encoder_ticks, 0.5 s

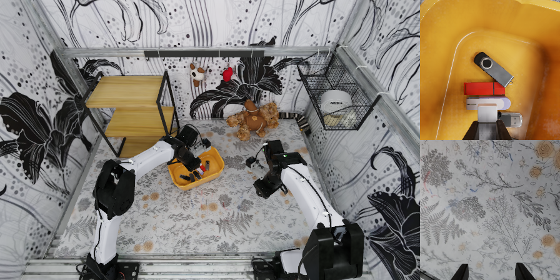R joints 8 79 65 -67 -5 -29, 254 -254 132, 15 12 -98, 61 -80 -1, 44. L joints -31 124 101 -45 10 17, 413 9 63, 23 -31 -92, -79 -61 1, 17. Camera -111 -72 883, 63 2 -78, 0 -100 -3
2135,2950,2791,1290,1987,1713,44,1693,3461,3200,1540,2159,2244,17

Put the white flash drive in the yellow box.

2135,2950,2791,1290,1987,1713,44,1685,3499,3163,1602,2141,2224,34
